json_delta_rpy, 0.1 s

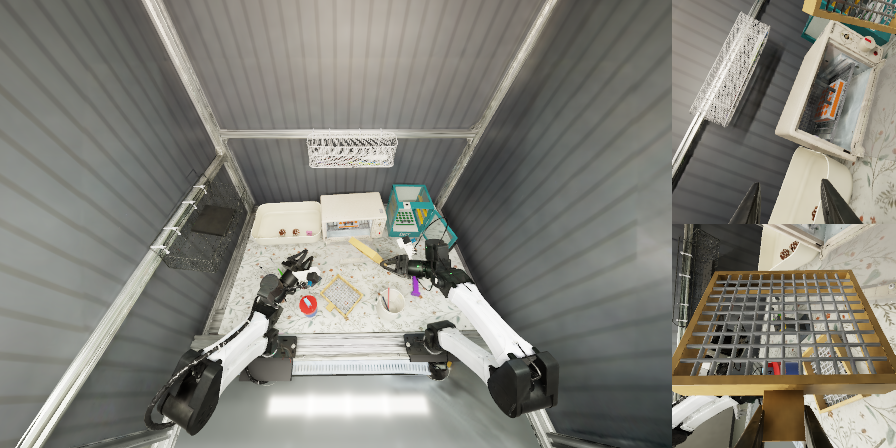R 229 -131 217, 33 85 -40, 16 -47 -87, 26. L 274 160 218, 84 -55 5, -21 -41 -89, 37. Camera -115 49 882, 63 0 -77, -1 -100 -1

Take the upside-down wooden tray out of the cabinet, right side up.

{"right": {"position": {"x": -1.2, "y": 11.5, "z": 6.8}, "rotation": {"roll": 2.8, "pitch": 1.3, "yaw": 1.6}, "grip": 0.00}, "left": {"position": {"x": -6.3, "y": -7.5, "z": 0.2}, "rotation": {"roll": 2.4, "pitch": -2.2, "yaw": -2.5}, "grip": 0.39}}
